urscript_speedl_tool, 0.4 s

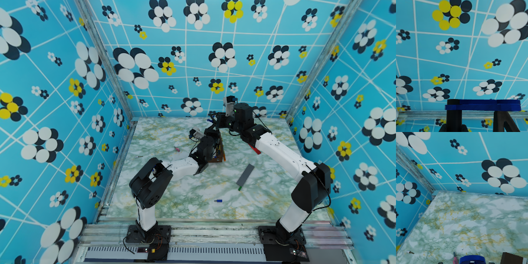R 79 560 575, -60 32 73, 78 45 43, 34. L 83 617 562, 28 -5 96, -8 -100 -3, 11. Camera 883, -1 77 64, 100 1 0

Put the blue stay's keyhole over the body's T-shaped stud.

speedl(in_tool([-0.001, -0.002, -0.031, 0.00, 0.00, 0.01]), a=5) # right
rq_move(157) # right
speedl(in_tool([0.000, 0.000, 0.000, 0.00, 0.00, 0.00]), a=5) # left
rq_move(255) # left
